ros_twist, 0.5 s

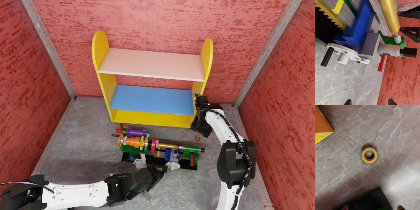R 428 -266 119, 17 -10 -98, -53 -85 0, 49. L 203 -63 152, 60 -64 -48, 27 -41 87, 36. Camera -60 -33 882, 66 0 -75, 4 -100 3

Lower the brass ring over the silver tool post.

right_twist: {linear: {x: 0.001, y: 0.000, z: -0.002}, angular: {x: 0.00, y: 0.00, z: 0.00}}
right_gripper: {position: 0.050}
left_twist: {linear: {x: 0.000, y: 0.000, z: 0.000}, angular: {x: 0.00, y: 0.00, z: 0.00}}
left_gripper: {position: 0.036}
